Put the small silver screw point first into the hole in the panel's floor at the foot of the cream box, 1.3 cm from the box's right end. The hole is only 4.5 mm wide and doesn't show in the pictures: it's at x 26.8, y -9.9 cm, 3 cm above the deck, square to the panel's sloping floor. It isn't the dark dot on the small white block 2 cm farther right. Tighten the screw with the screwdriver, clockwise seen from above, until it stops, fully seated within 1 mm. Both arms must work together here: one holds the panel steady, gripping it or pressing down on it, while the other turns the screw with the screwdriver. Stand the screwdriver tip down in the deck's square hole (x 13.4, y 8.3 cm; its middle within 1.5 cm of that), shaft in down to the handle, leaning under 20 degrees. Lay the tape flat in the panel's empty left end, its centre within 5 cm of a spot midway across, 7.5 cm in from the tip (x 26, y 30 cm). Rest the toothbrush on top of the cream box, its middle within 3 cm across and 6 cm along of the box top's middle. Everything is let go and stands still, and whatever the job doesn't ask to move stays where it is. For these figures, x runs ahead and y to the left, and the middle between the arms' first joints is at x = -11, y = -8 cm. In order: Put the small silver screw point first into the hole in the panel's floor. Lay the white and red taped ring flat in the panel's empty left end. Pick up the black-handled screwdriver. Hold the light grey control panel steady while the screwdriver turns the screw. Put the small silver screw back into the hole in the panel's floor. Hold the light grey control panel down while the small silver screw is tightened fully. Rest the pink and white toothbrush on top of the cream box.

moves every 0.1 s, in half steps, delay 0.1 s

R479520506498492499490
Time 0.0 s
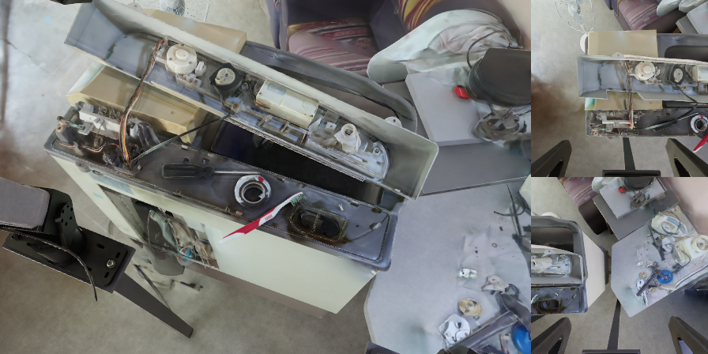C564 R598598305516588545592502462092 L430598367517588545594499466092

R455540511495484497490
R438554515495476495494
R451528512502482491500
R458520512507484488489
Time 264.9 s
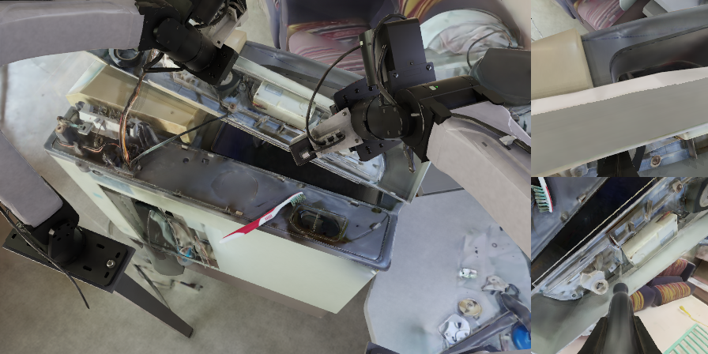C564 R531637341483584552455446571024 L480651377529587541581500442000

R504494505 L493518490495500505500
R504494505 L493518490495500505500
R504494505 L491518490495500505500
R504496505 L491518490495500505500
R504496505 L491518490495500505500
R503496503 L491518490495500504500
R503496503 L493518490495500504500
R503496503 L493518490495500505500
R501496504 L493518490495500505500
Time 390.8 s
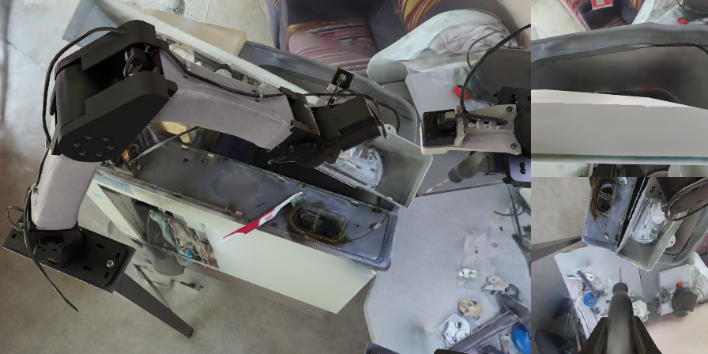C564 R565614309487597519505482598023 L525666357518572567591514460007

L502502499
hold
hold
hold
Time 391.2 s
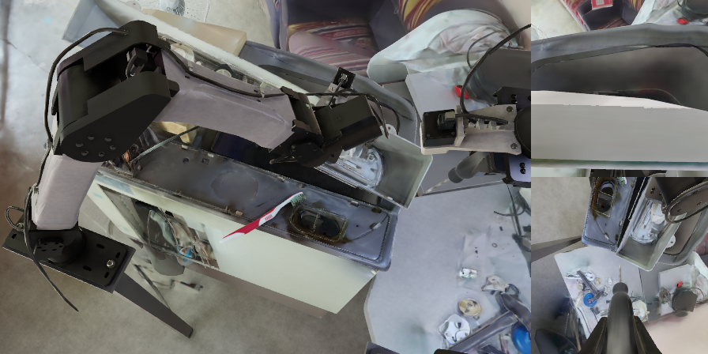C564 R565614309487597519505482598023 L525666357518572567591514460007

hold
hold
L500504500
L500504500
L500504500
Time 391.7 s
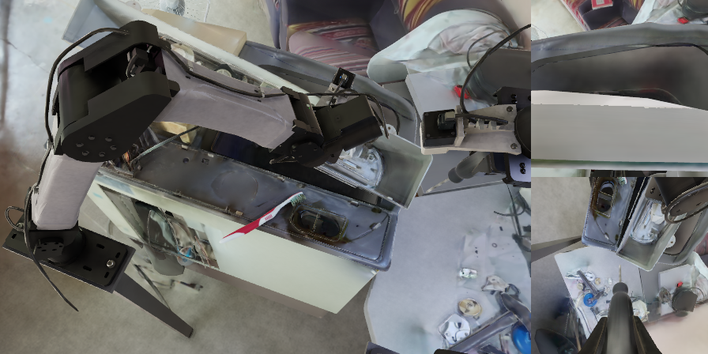C564 R565614309487597519505482598023 L525666357518572567590515460007

L500504500
L500506500
L500506500
L500506500
L500506500
L500506500
L499504498
L501504498
L499506498
L500504500
L499504498
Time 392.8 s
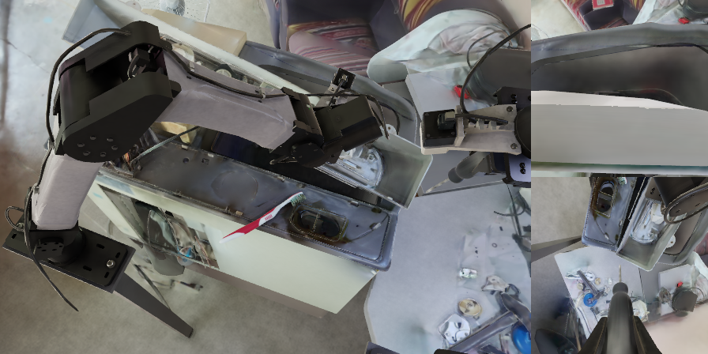C564 R565614309487597519505482598023 L525666357518572568591515460007

L498504499
L497504497
L498506499
L497504497
L496506499
L495506497499500502500
L495508497
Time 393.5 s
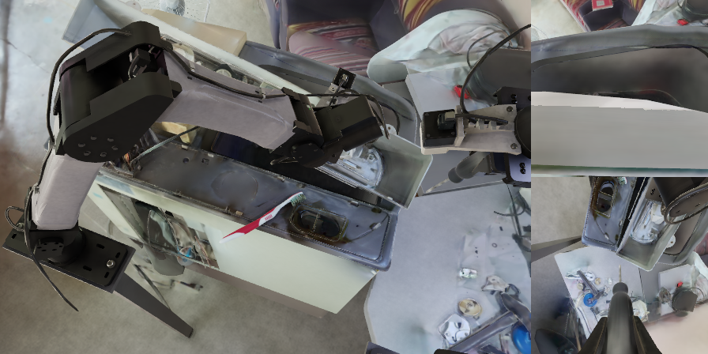C564 R565614309487597519505482598023 L526666358518571568591514460007

L495508497
L493510498
L493512498497500505500
L493512498497500505500
L493512498498500507500
L495512497498500507500
L495512497497500505500
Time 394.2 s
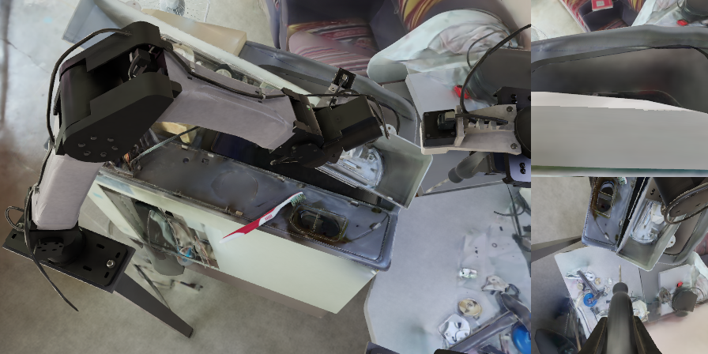C564 R565614309487597519505482598023 L526666358518571568591514460007

L495512497497500505500
L495512495497500505500
L496510495
L498510494
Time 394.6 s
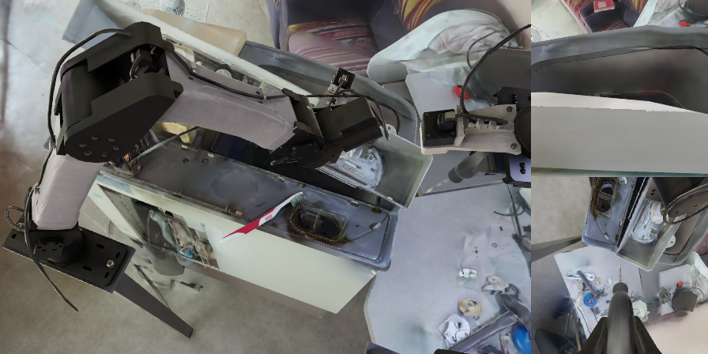C564 R565614309487597519505482598023 L525666358517570569591515461007

L499510496
L496508495
L495508495
L495508495
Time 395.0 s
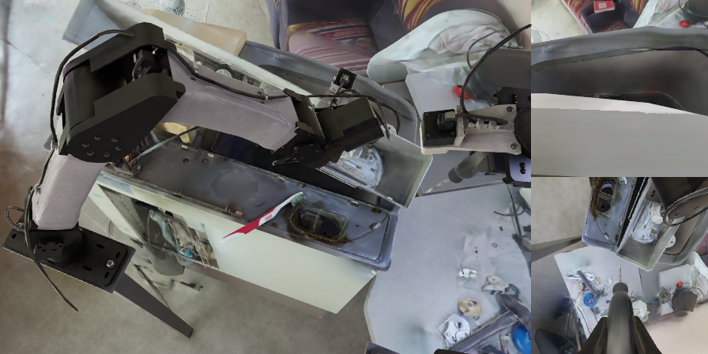C564 R565614309487597519505482598023 L526666358517570569591515461007

L493508496
L495508495
L495506495
L495508495
L493506496
L495498495496500501500
L495488495498500499500
L496480495
L496472495498502494500
L495468491502502493500
L494464487504504491500
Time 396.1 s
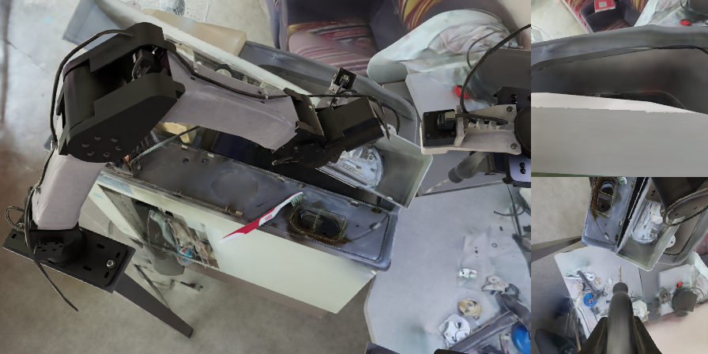C564 R565614309487597519505482598023 L525666358517571569591516461007

L491460484507504488500
L495456483511506487500
L501456487513504486500
L501454489512504490500
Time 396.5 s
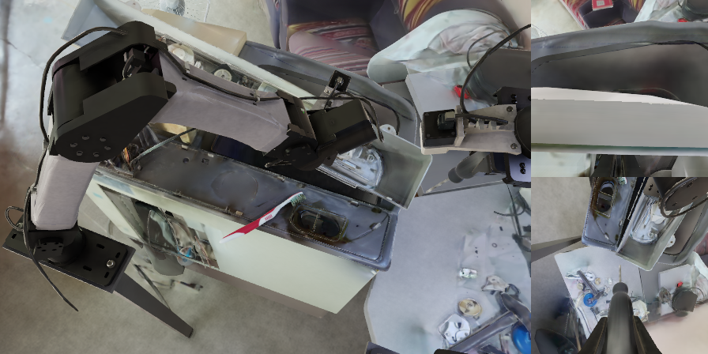C564 R565614309487597519505482598023 L524666357519571568591514460007

L504454491510504493500
L504454491510504493500
L504454491510502493500
L504454491510502493500
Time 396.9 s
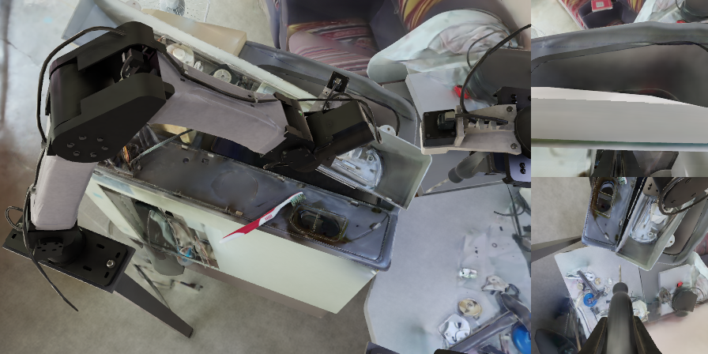C564 R565614309487597519505482598023 L523666356520571568591513460007

L505456495510502493500
L509456502510502491500
L513456509509500489500
L515460515509498489500
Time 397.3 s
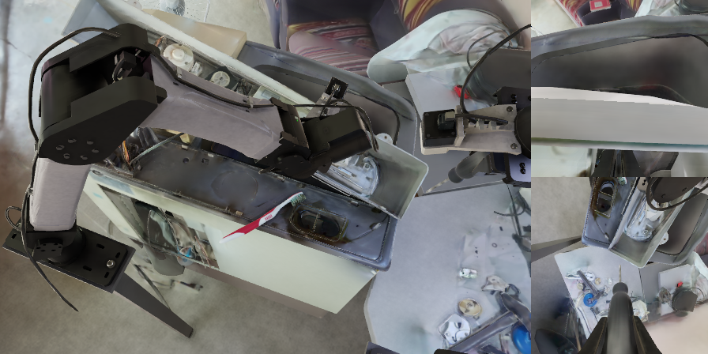C564 R565614309487597519505482598023 L522666353520571568589515458007

L513470517507496490500
L511482518506496492500
L511486516506496492500
L512486513504496493500
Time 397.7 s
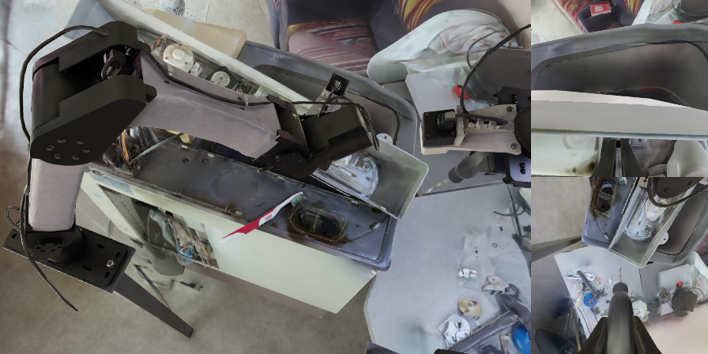C564 R565614309487597519505482598023 L522663353521569569589516458007

L513488511504498491500
L513490509502498493500
L512492505500498494500
L509494504
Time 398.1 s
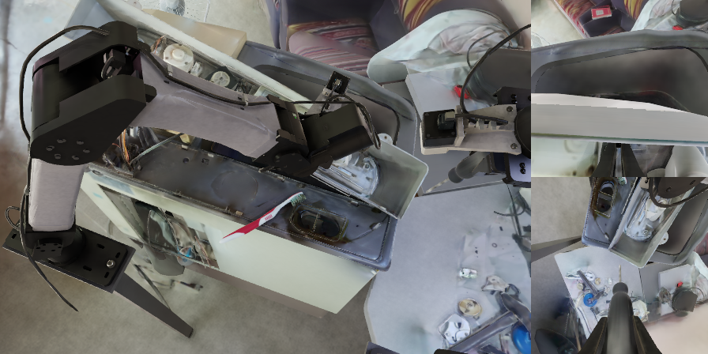C564 R565614309487597519505482598023 L523662354522568570590514458007

L505500503
L501504502
L498506501
L498506501
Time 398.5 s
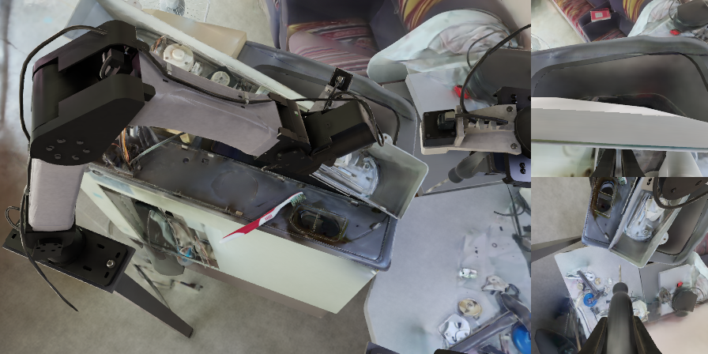C564 R565614309487597519505482598023 L524660354523567571590513459007

L498506501
L498508501
L496508501
L496508501
L496508501
L496508499
L498508499
L498508499
L498508499
L496498495500502500500
L495490489
L493476483499504498500
L491464476
L486446466
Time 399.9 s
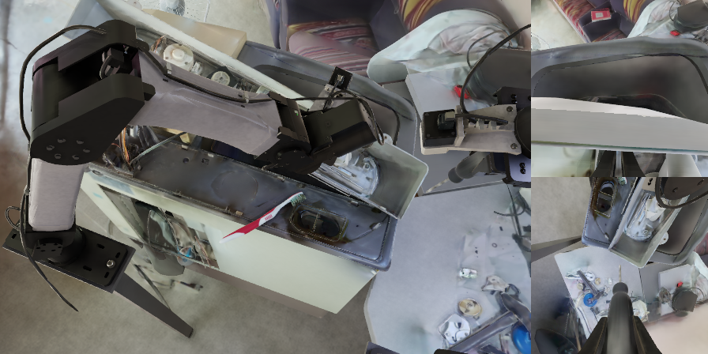C564 R565614309487597519505482598023 L524660355523567571590512459007

L484430459500502500500
L487418447502506499500
L491414440504512499500
L497420437508524492500
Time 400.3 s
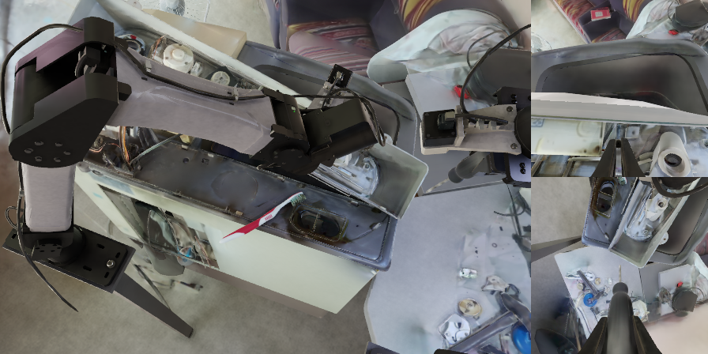C564 R565614309487597519505482598023 L523654350523568570590512458007

L501430437511536487500
L501450437515546485500
L514464438515552485500
L528468436514558482500
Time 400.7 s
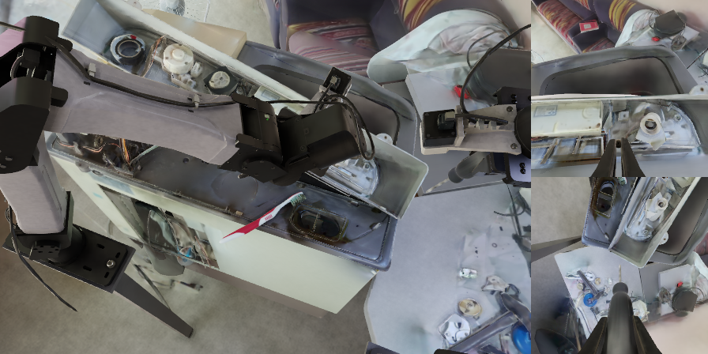C564 R565614309487597519505482598023 L521646342536563569584510447007

L539462433514560477500
L543458432513562473500
L546456429515564471500
L550458428514566469500
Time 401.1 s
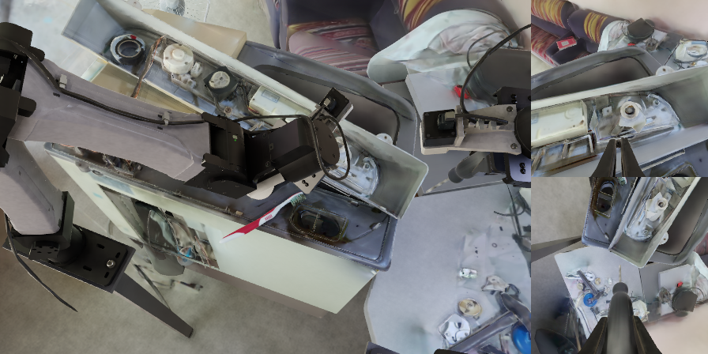C564 R565614309487597519505482598023 L523646336554558561570509429007

L552458427514566469500
L557456428516566468500
L558454425516566467500
L557458428516568467500
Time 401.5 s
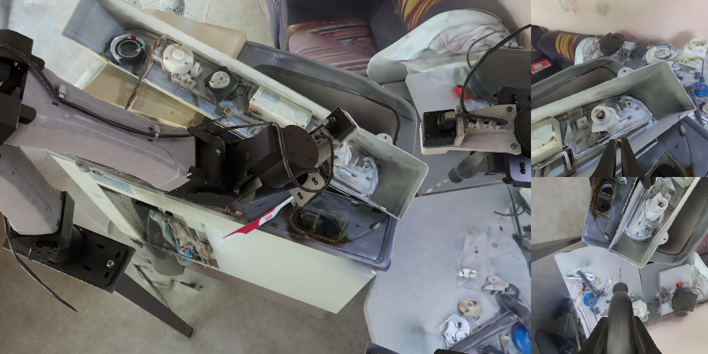C564 R565614309487597519505482598023 L528646329573550547550508414007

L553466429516568468500
L549476430515564471500
L541488439514558475500
L530490446512550478500
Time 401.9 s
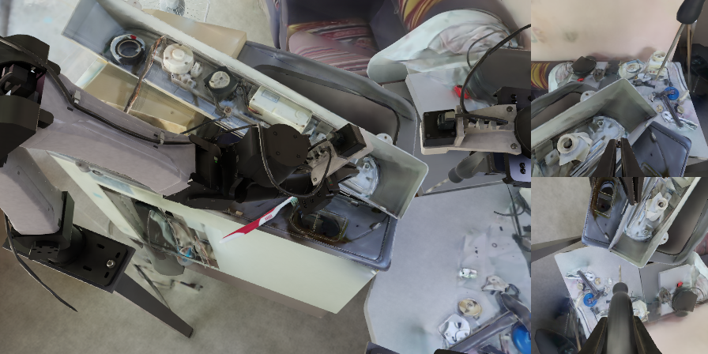C564 R565614309487597519505482598023 L534643322587540530530507405007

L521484457512538482500
L516484460510534483500
L512486463510532485500
L513492465510532485500
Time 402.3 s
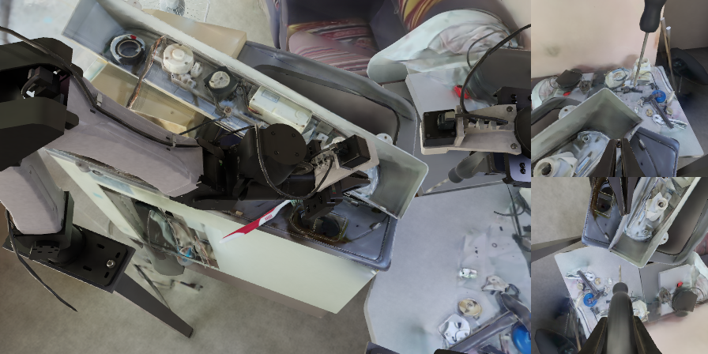C564 R565614309487597519505482598023 L539643317593533516514509401007

L511494466509532487500
L511492464508532485500
L509488466508528485500
L506486471509524487500
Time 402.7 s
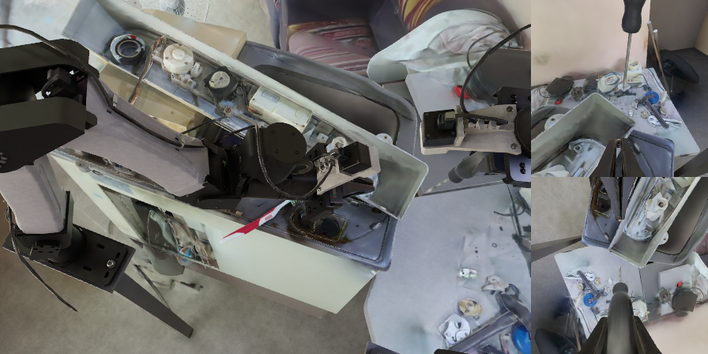C564 R565614309487597519505482598023 L541644315595531508505510401007

L503486474507518490500
L502484479506514490500
L501486481506512490500
L501486481506512490500
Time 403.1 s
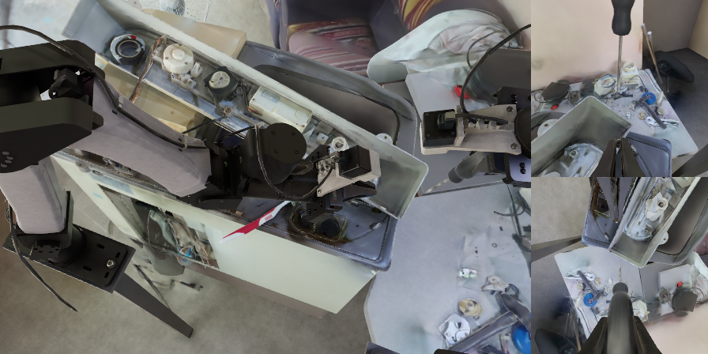C564 R565614309487597519505482598023 L541644314595530505501511401007

L501486483506512490500
L500490484504510493500
L499498488503508495500
L496504493
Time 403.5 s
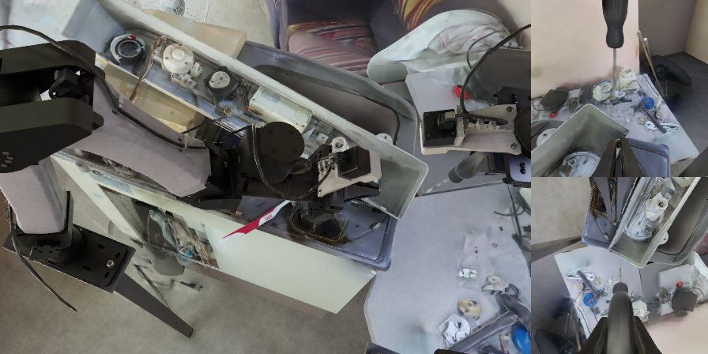C564 R565614309487597519505482598023 L542642313597525501498513401007

L496506495
L498504499
hold
hold
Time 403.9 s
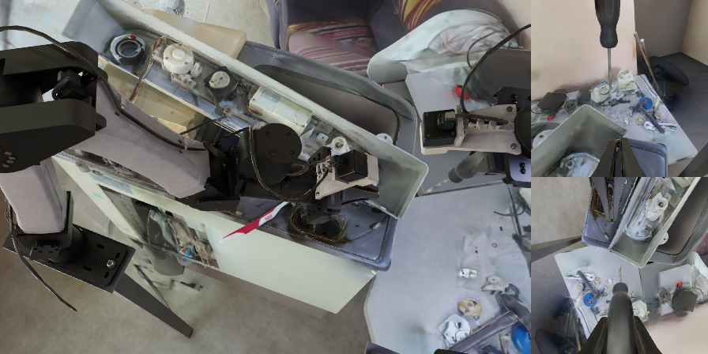C564 R565614309487597519505482598023 L541642312597525500496514401007

L500502500455488502500
L500502500411478502500
L501502502374468502500
L501502502355464501500
L501502502344462500500
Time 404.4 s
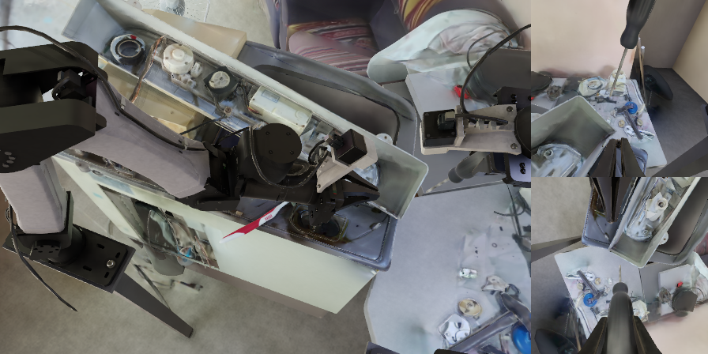C564 R565614309487597519505482598023 L541642312597525500505478403007

L501502502340460501500
L499502502338460500500
L499502502336458501500
L499502502380470501500
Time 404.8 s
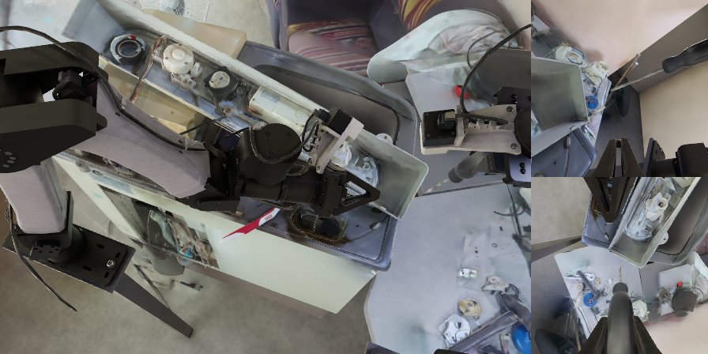C564 R565614309487597519505482598023 L541642311597525499521419445007

L501500502423480501500
L501502502459488501500
L501502502477494500500
L501502502486496502500
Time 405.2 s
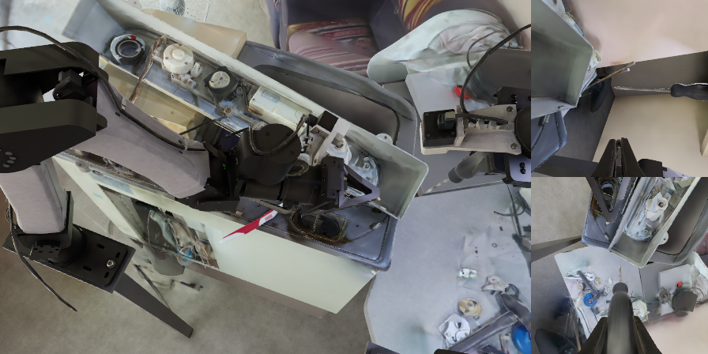C564 R565614309487597519505482598023 L541642311597525499525405481007

L501500502492496500500
hold
hold
hold
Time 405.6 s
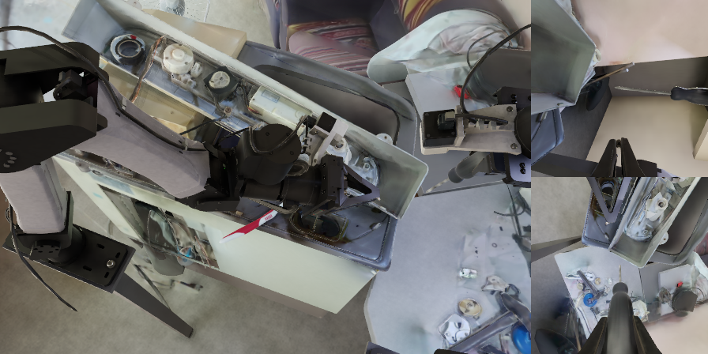C564 R565614309487597519505482598023 L541642311597525499525404486007

hold
L489504505508500514500
L479510508514500529500
L470510513522500542500
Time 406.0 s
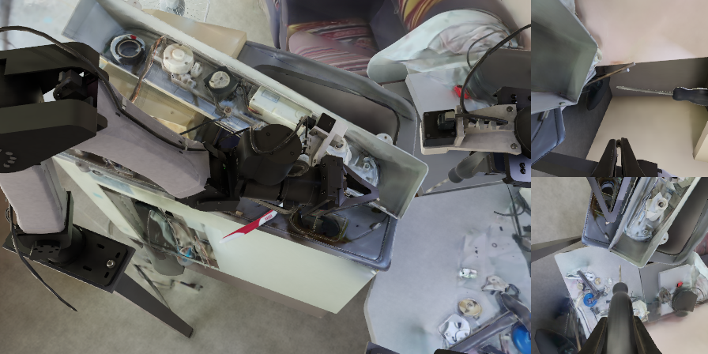C564 R565614309487597519505482598023 L541644311596529499528405486007

L468492517527500544500
L471480521531500543500
L465488522532500547500
L457504523531500551500
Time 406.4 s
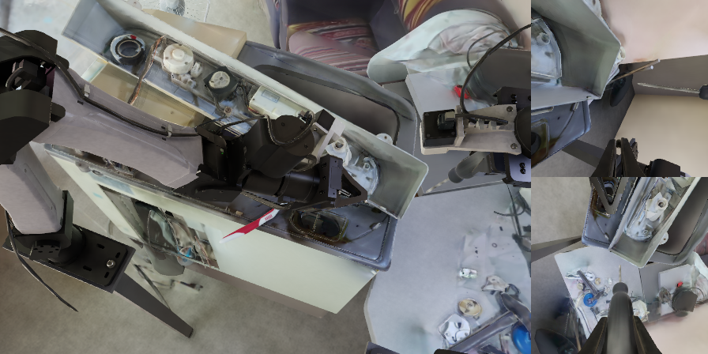C564 R565614309487597519505482598023 L537646312588547502546414478007

L450510522532500555500
L448506523532500555500
L448500523534502553500
L445500520534502553500
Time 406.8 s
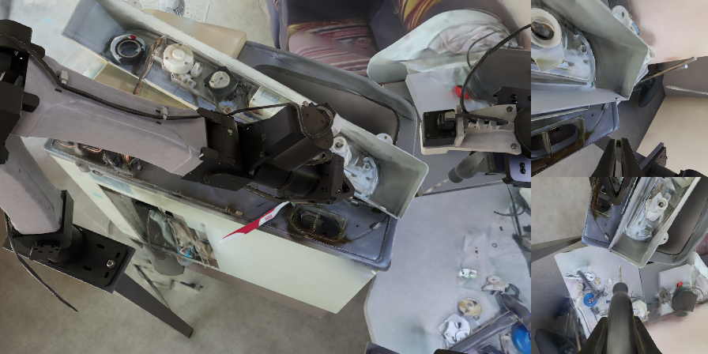C564 R565614309487597519505482598023 L533649316574567509566431470007

L444508516532504553500
L442516516532504555500
L441528519531504560500
L437544520532504562500
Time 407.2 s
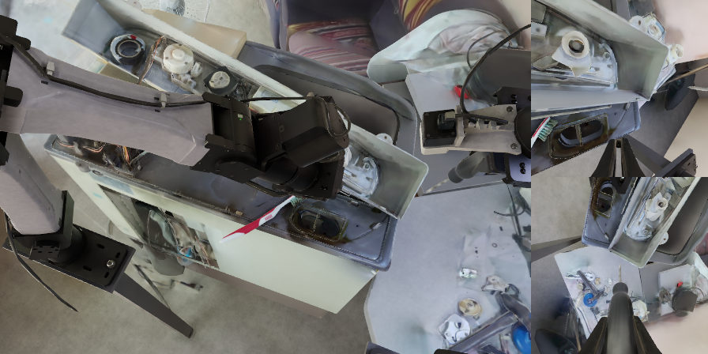C564 R565614309487597519505482598023 L528649318559579517578450463007

L433552521532504564500
L431552521532504564500
L434546523532504562500
L446542530527504553500
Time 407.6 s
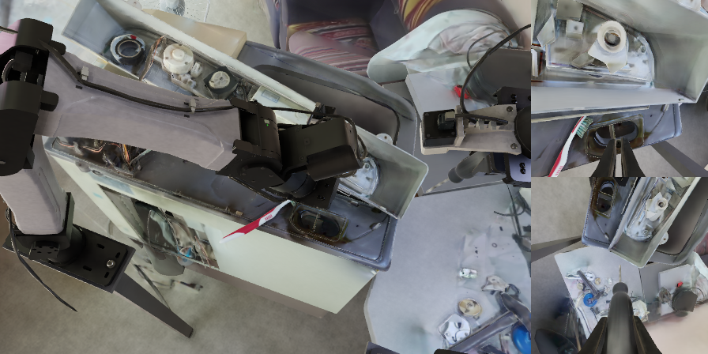C564 R565614309487597519505482598023 L522657320538589527587475458007

L453540534525504545500
L464524529519504532500
L476512532515504523500
L487502535511504516500
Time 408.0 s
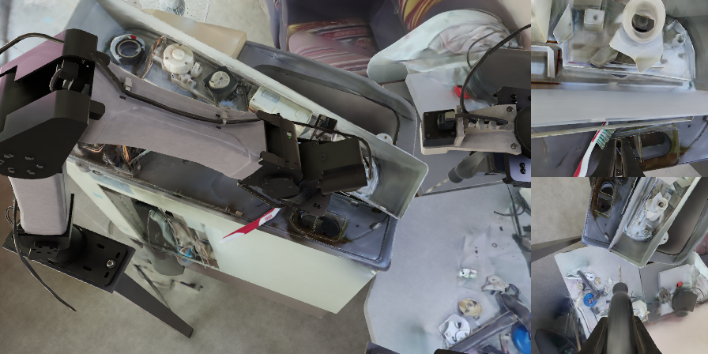C564 R565614309487597519505482598023 L518665323524591533589492456007

L490498530510504514500
L490498532510502514500
L494494531510502512500
L499490532509502510500
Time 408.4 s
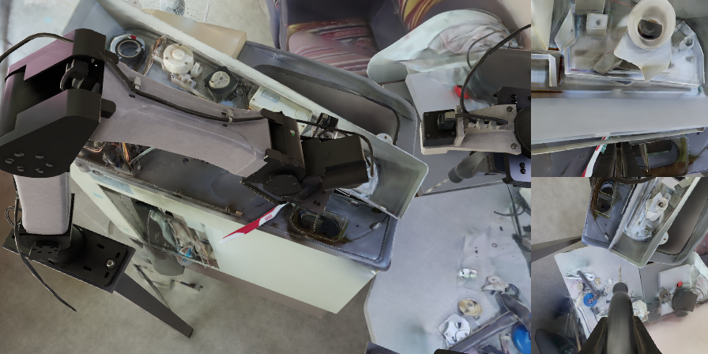C564 R565614309487597519505482598023 L518666325522591534589495455007

L497490534507502510500
L496492530507502510500
L496492528508502512500
L495494526508502512500
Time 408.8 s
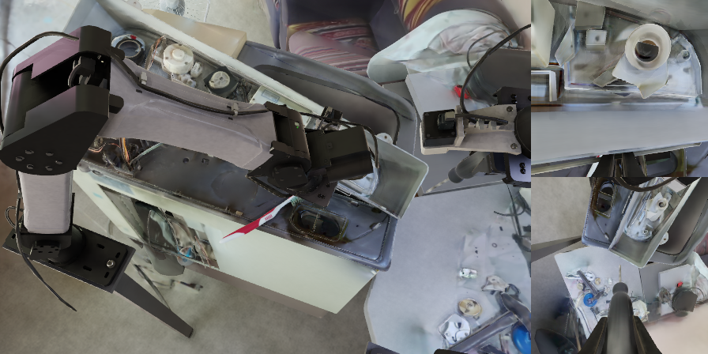C564 R565614309487597519505482598023 L520666328523591534589495455007

L496492528507502510500
L493492527507500509500
L493490527507500509500
L492490525507500509500
